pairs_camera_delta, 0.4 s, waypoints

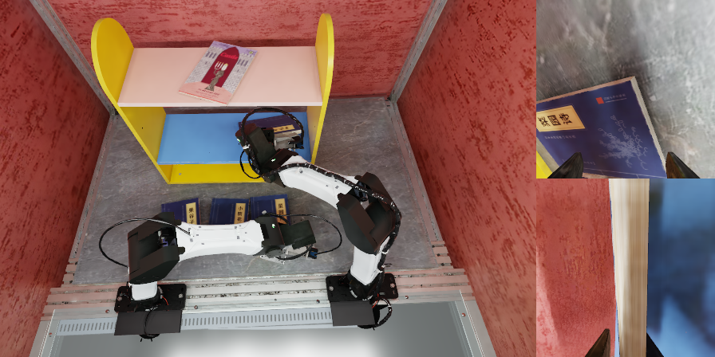R -15 -138 900, -1 -55 83, 8 83 55, 22. L 31 190 883, 10 17 98, -26 96 -14, 62. Camera 919, -2 -49 -87

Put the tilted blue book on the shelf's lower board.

R: position x=+15 y=+9 z=+16 rotation rx=-1.8 ry=+4.2 rz=+2.6 grip=+10 | L: position x=+0 y=+0 z=+0 grip=+1
